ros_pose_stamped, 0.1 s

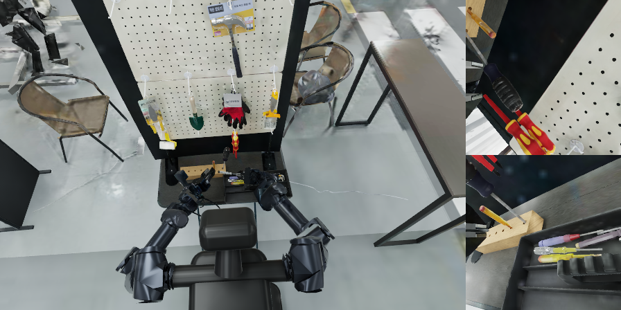R 548 -70 173, 50 56 -66, -86 20 -48, 2. L 544 78 235, 86 -47 -21, -24 -72 65, 28. Camera -159 -25 1448, 55 -1 -84, -6 -100 -3
right_pose: {position: {x: 0.5476, y: -0.0699, z: 0.1734}, orientation: {x: -0.633, y: 0.657, z: 0.032, w: 0.409}}
right_gripper: {position: 0.0025}
left_pose: {position: {x: 0.5437, y: 0.0783, z: 0.2351}, orientation: {x: 0.772, y: 0.085, z: 0.515, w: 0.363}}
left_gripper: {position: 0.0280}

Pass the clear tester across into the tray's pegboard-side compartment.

right_pose: {position: {x: 0.5576, y: -0.0896, z: 0.1660}, orientation: {x: -0.648, y: 0.660, z: 0.012, w: 0.379}}
right_gripper: {position: 0.0000}
left_pose: {position: {x: 0.5543, y: 0.0790, z: 0.2241}, orientation: {x: 0.786, y: 0.063, z: 0.519, w: 0.329}}
left_gripper: {position: 0.0300}
